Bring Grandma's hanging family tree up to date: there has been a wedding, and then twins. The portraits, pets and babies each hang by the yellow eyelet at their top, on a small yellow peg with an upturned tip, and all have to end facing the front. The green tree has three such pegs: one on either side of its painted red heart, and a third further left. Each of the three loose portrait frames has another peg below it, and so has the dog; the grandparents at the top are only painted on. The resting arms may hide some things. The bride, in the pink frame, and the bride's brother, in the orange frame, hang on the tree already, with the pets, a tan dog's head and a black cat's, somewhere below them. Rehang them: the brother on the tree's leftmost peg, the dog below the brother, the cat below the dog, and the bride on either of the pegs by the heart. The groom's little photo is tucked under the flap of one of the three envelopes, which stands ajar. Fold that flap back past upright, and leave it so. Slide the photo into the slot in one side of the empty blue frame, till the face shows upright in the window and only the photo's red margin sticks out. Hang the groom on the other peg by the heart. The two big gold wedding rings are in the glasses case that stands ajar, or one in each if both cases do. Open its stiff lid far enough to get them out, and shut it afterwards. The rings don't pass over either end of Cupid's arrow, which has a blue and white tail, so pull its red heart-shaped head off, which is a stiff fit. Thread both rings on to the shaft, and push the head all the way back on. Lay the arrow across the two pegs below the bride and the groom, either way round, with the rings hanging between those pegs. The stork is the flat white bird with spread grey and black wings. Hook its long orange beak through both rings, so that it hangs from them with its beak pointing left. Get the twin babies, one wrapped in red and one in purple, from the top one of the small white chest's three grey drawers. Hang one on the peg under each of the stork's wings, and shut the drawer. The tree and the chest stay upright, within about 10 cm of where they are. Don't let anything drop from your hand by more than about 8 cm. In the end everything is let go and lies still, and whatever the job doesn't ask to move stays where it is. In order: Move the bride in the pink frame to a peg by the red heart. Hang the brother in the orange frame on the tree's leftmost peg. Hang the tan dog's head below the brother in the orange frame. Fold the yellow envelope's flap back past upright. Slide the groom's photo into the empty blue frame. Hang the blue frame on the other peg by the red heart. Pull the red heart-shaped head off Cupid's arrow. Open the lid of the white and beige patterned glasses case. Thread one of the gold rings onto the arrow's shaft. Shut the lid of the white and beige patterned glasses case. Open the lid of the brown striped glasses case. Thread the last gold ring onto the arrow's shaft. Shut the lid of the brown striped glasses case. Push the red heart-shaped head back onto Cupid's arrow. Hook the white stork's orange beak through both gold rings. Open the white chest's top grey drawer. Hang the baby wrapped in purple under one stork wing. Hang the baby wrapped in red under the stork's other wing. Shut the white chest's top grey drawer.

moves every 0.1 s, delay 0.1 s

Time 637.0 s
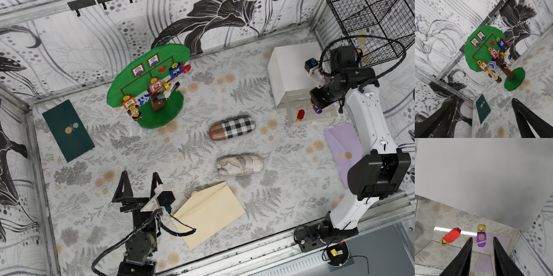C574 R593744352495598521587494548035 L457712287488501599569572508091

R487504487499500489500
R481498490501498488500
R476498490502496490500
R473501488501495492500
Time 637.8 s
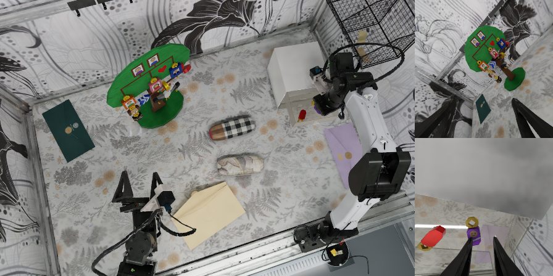C574 R599750347507599515590488541035 L457712287488501599569572508091

R471503495501492499500
R472504495501492500500
R472505495500492501500
R472505495500492500500
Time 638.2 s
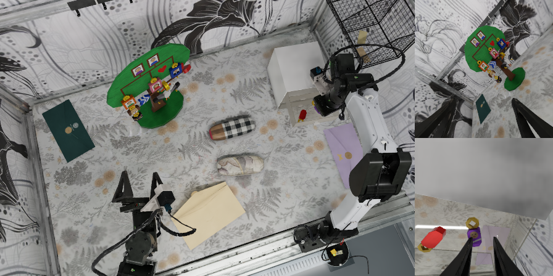C574 R599750347505599515591489541035 L457712287488501599569572508091

R471505495499491498500
R470504494499491497500
R470504494499491497500
R470504494499491497500
R470504494499491497500
R470504494499491497500
R470504494499491497500
R472504494499491497500
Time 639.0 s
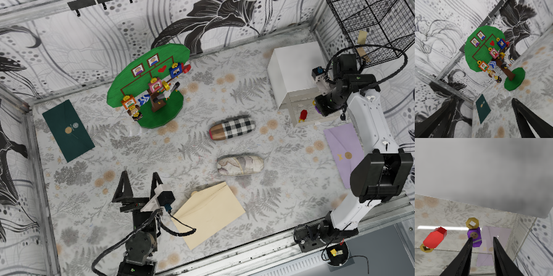C574 R600750347503599516591490540035 L457712287488501599569572508091

R474504495499492497500
R474505495498492499500
R474505495498492499500
R474505494498493499500
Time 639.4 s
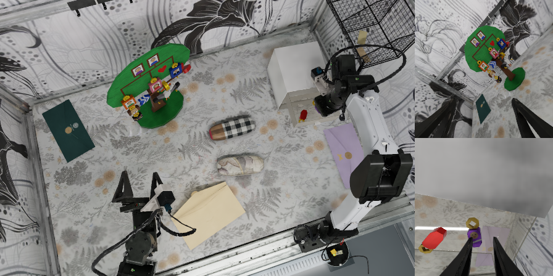C574 R600750347505598517591488540035 L457712287488501599569572508091

R474505494498493499500
R474500494498492499500
R473496495497492499500
R472496494497490499500
R470496495498489499500
R468497497499487499500
R467497499499486500500
R467497499499486500500
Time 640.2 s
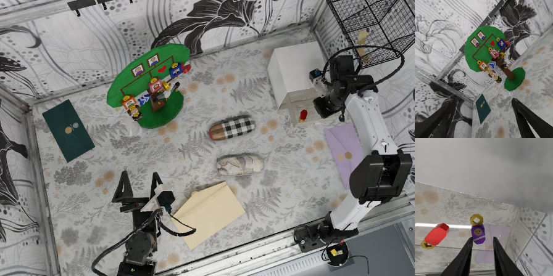C574 R599750345505599515589489543035 L457712287488501599569572508091

R467497500499486500500
R468499500500487500500
R469502501500488500500
R471501501501489500500
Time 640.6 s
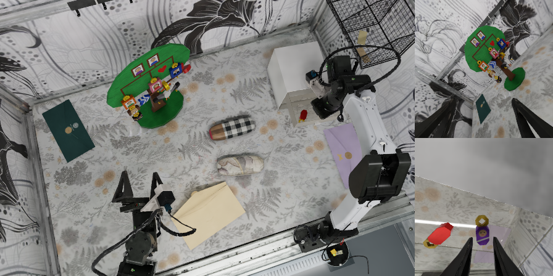C574 R598751345505599514587489548035 L457712287488501599569572508091

R472501500500490500500
R472501500500491500500
R472500500500492500500
R472501500500492500500
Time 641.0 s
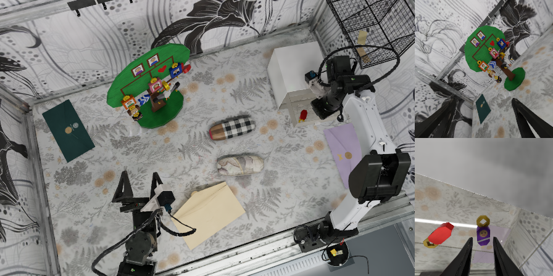C574 R597751345505599514586489550035 L457712287488501599569572508091

R472500500500492500500
R472500500500492501500
R472501500500492501500
R472500500500492501500
R472501500500492500500
R472500500500492500500
R472500500500492500500
R472500500500492500500
R472500500500492501500
R472501500500492501500
R472500500500492501500
R473500500500492500500
R473500500500492500500
R473500500500492500500
R472500500500492500500
R472500500500492501500
R475500500500493501500
R480500500500494501500
R481499501501495501500
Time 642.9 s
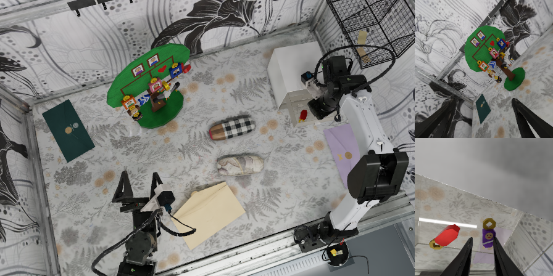C574 R595751345505599513585489552035 L457712287488501599569572508091

R481499501501495501500
R481500501501495501500
R482500502501494501500
R484500503501494501500
R485500505502494501500
R485501506502494501500
R484501505502494501500
R484501504501495501500
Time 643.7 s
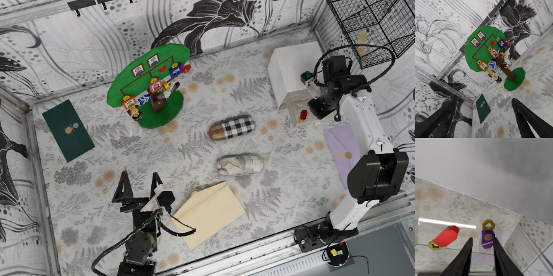C574 R595751346505599515584488553035 L457712287488501599569572508091

R484500503501495501500
R484500502501496501500
R484500502501496501500
R484500502501496501500
R484500502501496501500
R484500502501496501500
R484500502501496501500
R486500501501496501500
R488500501500497501500
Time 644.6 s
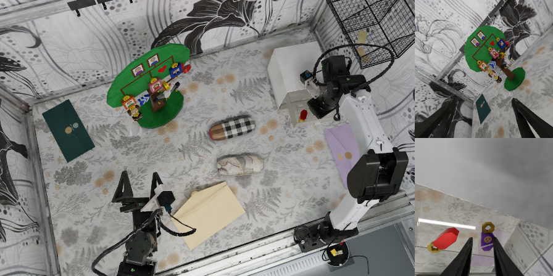C574 R595751346505599516583487554035 L457712287488501599569572508091

R491500500
R494500500
R495499500
R495498500
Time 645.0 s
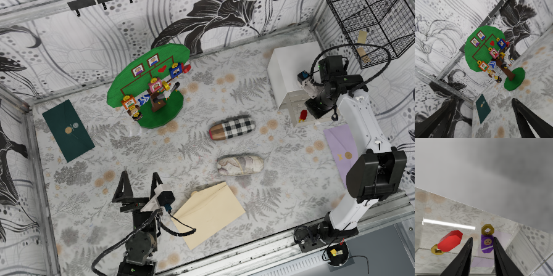C574 R593752347505599515583488555035 L457712287488501599569572508091

R495498500
R495498500
R495498500
R495498500
R496498500
R498498500
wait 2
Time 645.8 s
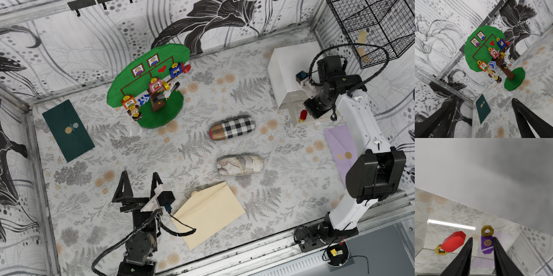C574 R592752347504599516582488556035 L457712287488501599569572508091

R506499501
R510499501
R513499501
R512499501
